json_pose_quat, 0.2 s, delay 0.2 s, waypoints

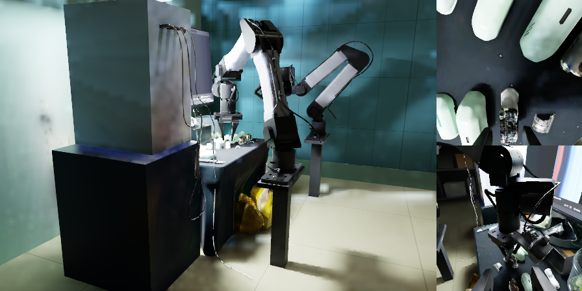R 208 -131 196, 34 94 -1, 94 -34 -2, 36. L 273 55 38, 2 -1 -100, -90 -43 -1, 29. Camera -209 1203 270, 40 -89 -21, -91 -41 0
{"right": {"position": [0.208, -0.131, 0.196], "rotation": [0.410, -0.586, -0.403, -0.571], "gripper": 0.036}, "left": {"position": [0.273, 0.055, 0.038], "rotation": [0.001, -0.847, 0.532, -0.010], "gripper": 0.029}}

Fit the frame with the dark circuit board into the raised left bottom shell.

{"right": {"position": [0.208, -0.131, 0.195], "rotation": [0.408, -0.581, -0.407, -0.575]}, "left": {"position": [0.271, 0.057, 0.027], "rotation": [0.002, -0.847, 0.532, 0.005], "gripper": 0.028}}
